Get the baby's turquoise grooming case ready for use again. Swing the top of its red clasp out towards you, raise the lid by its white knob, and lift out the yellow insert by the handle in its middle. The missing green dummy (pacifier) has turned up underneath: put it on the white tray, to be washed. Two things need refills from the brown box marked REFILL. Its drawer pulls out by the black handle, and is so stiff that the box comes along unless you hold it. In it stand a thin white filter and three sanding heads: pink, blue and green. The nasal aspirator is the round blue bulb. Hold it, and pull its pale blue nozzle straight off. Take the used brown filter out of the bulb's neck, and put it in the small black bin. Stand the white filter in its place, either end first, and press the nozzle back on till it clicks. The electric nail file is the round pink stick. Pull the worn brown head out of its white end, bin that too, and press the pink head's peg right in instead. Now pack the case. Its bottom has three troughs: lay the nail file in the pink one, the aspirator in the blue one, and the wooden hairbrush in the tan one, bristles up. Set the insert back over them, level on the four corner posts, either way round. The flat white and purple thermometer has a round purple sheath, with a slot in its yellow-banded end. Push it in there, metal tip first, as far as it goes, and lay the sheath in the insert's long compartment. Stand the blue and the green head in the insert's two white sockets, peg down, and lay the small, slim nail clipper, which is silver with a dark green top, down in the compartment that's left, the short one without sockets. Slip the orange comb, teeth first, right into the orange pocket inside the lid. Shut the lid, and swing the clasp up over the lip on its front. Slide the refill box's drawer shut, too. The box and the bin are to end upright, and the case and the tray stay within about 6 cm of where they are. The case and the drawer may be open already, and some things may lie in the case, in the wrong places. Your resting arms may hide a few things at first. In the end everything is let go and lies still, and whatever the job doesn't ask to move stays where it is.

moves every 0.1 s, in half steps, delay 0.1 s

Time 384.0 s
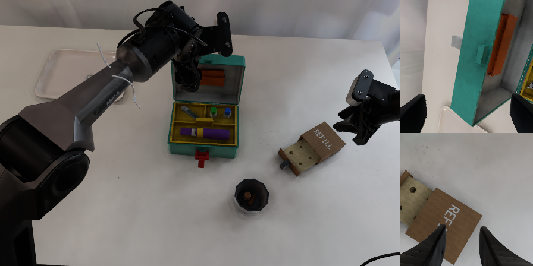C560 R583645342459587527552498585032 L494621371505582557512556418079

L502530513503512510500
L504532512503514510500
L504534512501514512500
L503534510501514512500
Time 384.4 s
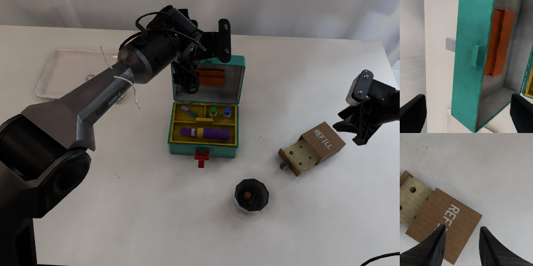C560 R583645342459587527552498585032 L494623372505582557503557418079

L503532510503512510500
L502526509502508506500
L502520509501504504500
L502518506
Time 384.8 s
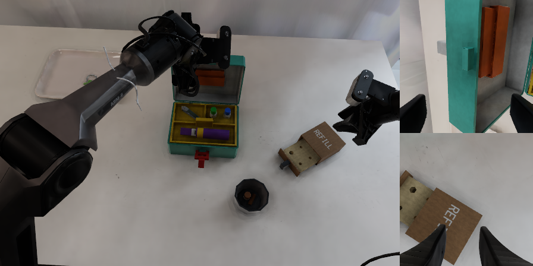C560 R583645342459587527552498585032 L494626372505582558496558418079

L502516506
L502514506
L502514506
L502510506
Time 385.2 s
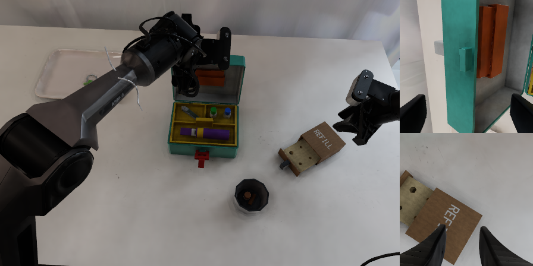C560 R583645342459587527552498585032 L494627372504582557495557418079

L502506503
hold
hold
hold
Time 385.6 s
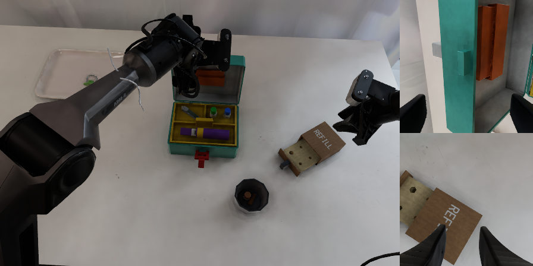C560 R583645342459587527552498585032 L494628373504582558495558418079

L502522509
L503542518
L502558526
L500564527
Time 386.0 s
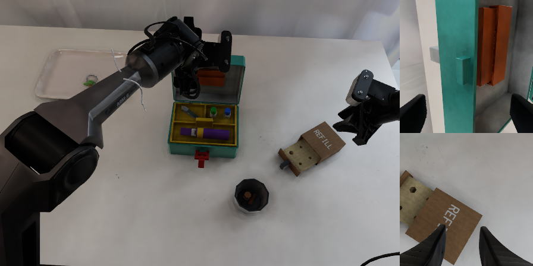C560 R583645342459587527552498585032 L494631375505581558495558419079

L499542518
L500520510
L498498484
L498486464
